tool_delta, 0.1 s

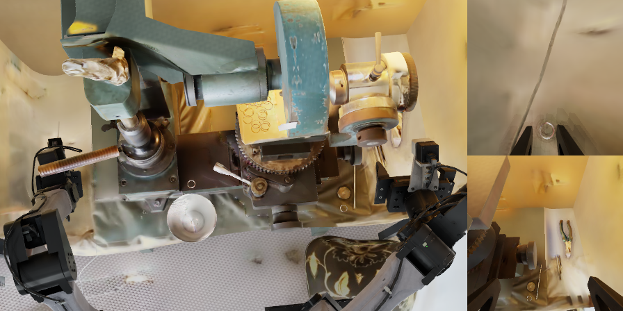R 321 1061 268, -7 56 82, 100 1 8, 92. L -437 1412 315, -34 88 33, 94 29 19, 26. Camera 1367, 0 97 26, 100 0 0

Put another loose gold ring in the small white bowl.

R500500500 L489505512500498500501
